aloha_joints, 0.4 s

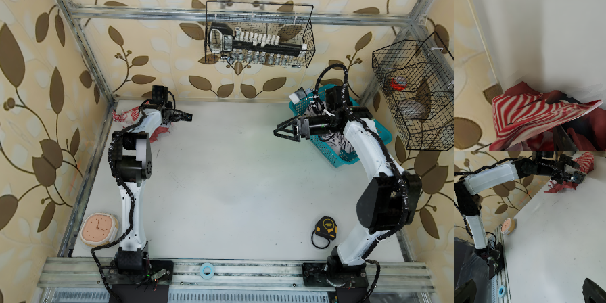R joints 4 101 92 -54 -69 -17, 367 -118 286, 8 95 -32, 70 -28 -66, 94. L joints -2 137 110 -25 -6 94, 615 303 58, 63 9 -77, -78 11 -62, 34. Camera -159 46 961, 55 -1 -84, 1 -100 1
[-0.031, 2.395, 1.918, -0.429, -0.107, 1.636, 0.36, 0.073, 1.756, 1.602, -0.942, -1.207, -0.302, 1.00]

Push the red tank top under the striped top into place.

[-0.041, 2.398, 1.917, -0.451, -0.100, 1.630, 0.00, 0.073, 1.756, 1.602, -0.942, -1.207, -0.302, 1.00]
